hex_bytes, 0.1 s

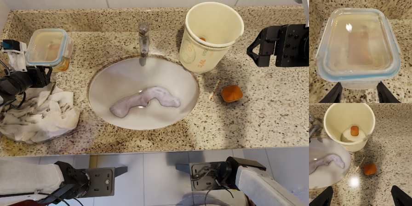R 259 264 224, -2 81 58, 100 -1 4, 91. L -404 494 316, 1 61 79, 100 -2 0, 56. Camera 564, 2 94 35, 100 -2 0

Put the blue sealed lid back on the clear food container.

80080080080080080009F8068097D57E07FA7FD430
